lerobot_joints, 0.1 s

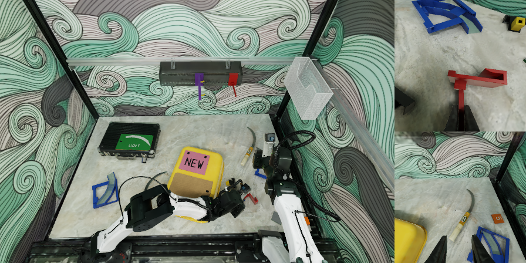R joints -6 54 39 -9 -5 -4, 338 -326 231, 91 0 -42, 0 -100 1, 27. L joints -73 135 86 13 -13 -10, 206 -262 18, 43 -69 -58, -84 -54 3, 6. Camera -126 -55 908, 64 0 -77, -1 -100 0
{"right_j1.pos": -6.3, "right_j2.pos": 54.3, "right_j3.pos": 38.9, "right_j4.pos": -9.4, "right_j5.pos": -5.3, "right_j6.pos": -3.9, "right_grip.pos": 30, "left_j1.pos": -73.0, "left_j2.pos": 134.7, "left_j3.pos": 85.6, "left_j4.pos": 13.4, "left_j5.pos": -13.4, "left_j6.pos": -10.4, "left_grip.pos": 7}

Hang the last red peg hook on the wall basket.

{"right_j1.pos": -6.3, "right_j2.pos": 54.3, "right_j3.pos": 38.9, "right_j4.pos": -9.4, "right_j5.pos": -5.3, "right_j6.pos": -3.9, "right_grip.pos": 31, "left_j1.pos": -71.6, "left_j2.pos": 130.4, "left_j3.pos": 87.4, "left_j4.pos": 7.3, "left_j5.pos": -12.0, "left_j6.pos": -12.4, "left_grip.pos": 0}
